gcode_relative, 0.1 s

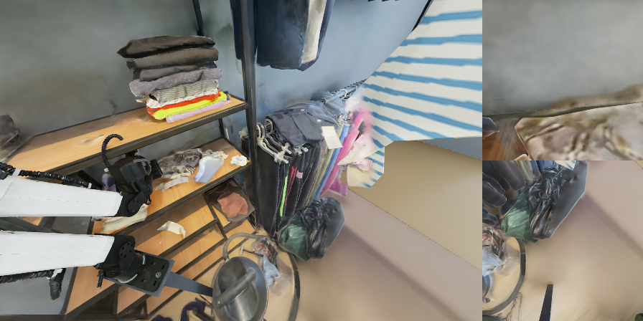R 271 -445 599, 47 0 -88, 1 -100 1, 94. L 295 537 423, 70 69 -18, 69 -72 -9, 63. Camera -4 25 768, 71 23 -67, 21 -97 -11

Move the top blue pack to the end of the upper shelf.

T1 G91 G1 X0.0 Y0.0 Z0.0 A0.0 B0.0 C0.0 S94.0
T2 G91 G1 X-3.3 Y14.9 Z2.6 A0.4 B-0.7 C1.6 S63.6
